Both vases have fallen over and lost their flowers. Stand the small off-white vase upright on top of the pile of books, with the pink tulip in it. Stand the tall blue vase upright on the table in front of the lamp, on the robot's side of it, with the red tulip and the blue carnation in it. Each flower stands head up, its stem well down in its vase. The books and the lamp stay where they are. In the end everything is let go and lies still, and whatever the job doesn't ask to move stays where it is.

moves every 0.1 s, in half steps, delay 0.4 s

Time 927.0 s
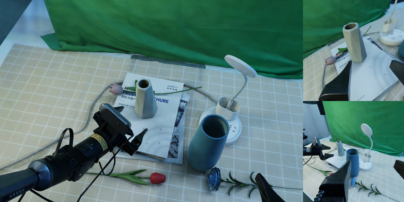C556 R563617293473526593596503527099 L487660341552546572572522434087

L499502463483520535500
L497500462483522535500
L495500462483524535500
L495498462481524535500
L493498461480524532500
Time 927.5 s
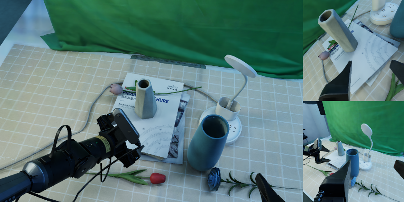C556 R563617293473526593596503527099 L486663333544569558554532422087

L491500461478526532500
L491504459478526534500
L491506459476526533500
L489506460476526533500
L486504462476526533500
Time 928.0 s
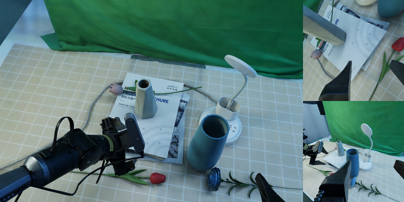C556 R563617293473526593596503527099 L483665325531585542532532411087

L487504460476528533500
L486506464476526531500
L487506468477524527500
L489506477483518521500
L494506484489512514500
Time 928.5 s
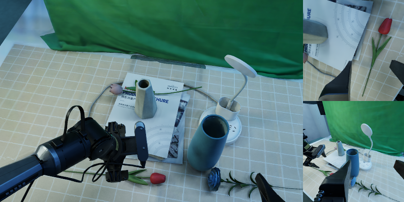C556 R563617293473526593596503527099 L480667318514597522508520402087

L498508489492508508500
L501510494494506507500
L501512496494506507500
L501512494494506507500
L501508496495506505500
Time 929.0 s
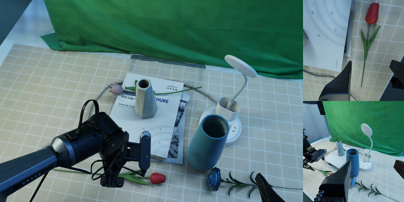C556 R563617293473526593596503527099 L477669312501600508494508400087

L502502499
L502498499
L504496499
L504496501
L504496499
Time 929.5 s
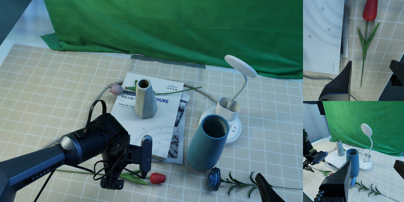C556 R563617293473526593596503527099 L477672312497600504491504400087

L504496499
L502496499
hold
hold
hold
L499524504500496500460
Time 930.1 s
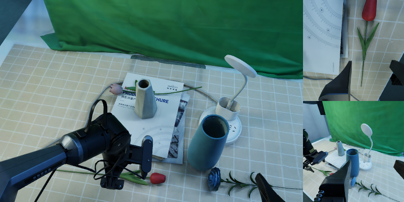C556 R563617293473526593596503527099 L477672311496600504490503401087

L499550506498494501460
L497546505498494501467
L497550505500494500486
L495548505500496498495
L495550505
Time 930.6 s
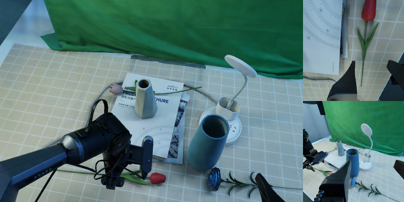C556 R563617293473526593596503527099 L477673311495600503490502401063

L495538503
L495532503
L496528501
L496528501
L496526501
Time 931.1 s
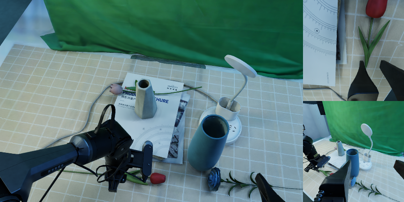C556 R563617293473526593596503527099 L476682312495600501491501400040

L495520503
L493520503
L493522503
L494522501
L494516501502496500460
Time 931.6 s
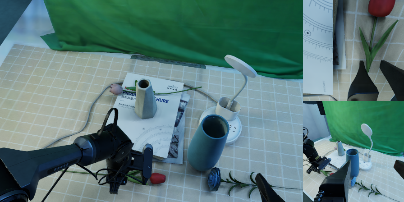C556 R563617293473526593596503527099 L477686312495600501491501400040

L494512501502496500460
L494508501502496500475
L496508501500496500490
L496508499500496500492
L496508499500496500492
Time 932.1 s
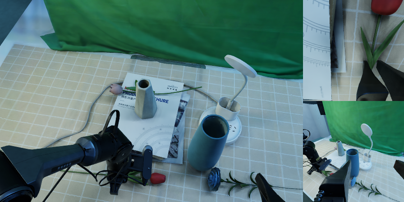C556 R563617293473526593596503527099 L476689312495600501491501400017

L496506499500498500492
L496506499
L496506499
L496506499
L496506499
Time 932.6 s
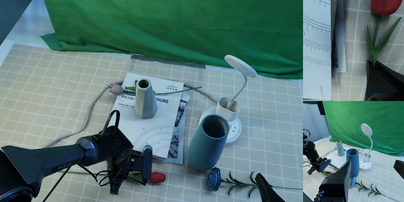C556 R563617293473526593596503527099 L476689312495600502492501400008

L497506497
L497506497
L499506498
L496506499
L496506499
L497506497
L499506498
L499506498
L496504499
L501478494503498497492
L506452491504498493492
L521416489509494481492
L538390488513492472492
L556374491515488462492
L567366495515486456492
L572364499515484454492
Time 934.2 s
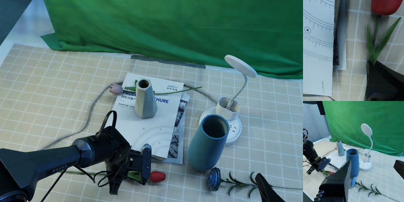C556 R563617293473526593596503527099 L477686312498600504493504400008

L572364501515484452492
L571362505514484452492
L570362506514484450492
L569360510514486448492
L571358511514486448492
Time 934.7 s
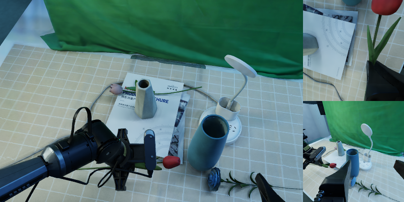C556 R563617293473526593596503527099 L487663312522596517504516401008

L571356513515486446492
L571354513513486446492
L567350512513488444492
L563348511513490444492
L559344510514490442492
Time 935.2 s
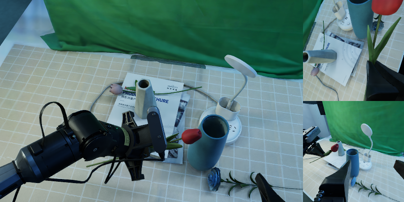C556 R563617293473526593596503527099 L499643314544585528519522404008

L555342509512490441492
L555342509512492441492
L555344511512492441492
L558356514510494443492
L560366516509494445492
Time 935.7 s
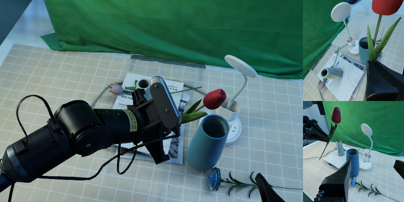C556 R563617293473526593596503527099 L512619318566564540534521409008

L561382519509494447492
L563392519509496447492
L552416514506498456492
L539434507506500466492
L527446500504500474492
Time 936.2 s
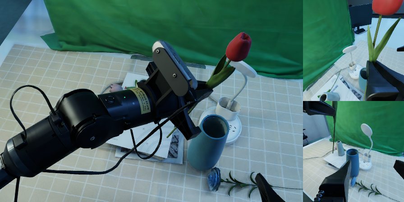C556 R563617293473526593596503527099 L526592322582531548547511413008

L517454498505500479492
L507466496504502484492
L503476495503502488492
L501486494502502492492
L501496496501500494492
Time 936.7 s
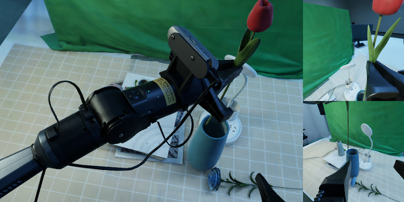C556 R563617293473526593596503527099 L536583326585512551551502414008

L503498497
L501492496501500494492
L499486494503502495492
L499482494503502495492
L499480494503502495492
